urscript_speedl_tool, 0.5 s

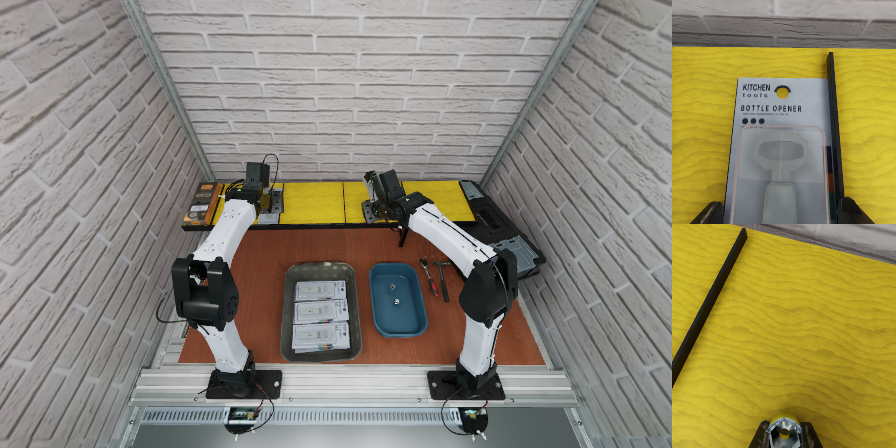R 117 661 596, -23 73 65, 94 -1 34, 18. L -215 660 618, -4 75 66, 100 2 4, 59. Camera 886, 1 78 63, 100 -1 0

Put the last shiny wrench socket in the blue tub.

speedl(in_tool([0.012, 0.000, -0.016, 0.01, 0.01, 0.01]), a=5) # right
rq_move(213) # right
speedl(in_tool([0.024, 0.006, -0.077, -0.08, 0.01, 0.09]), a=5) # left
rq_move(82) # left
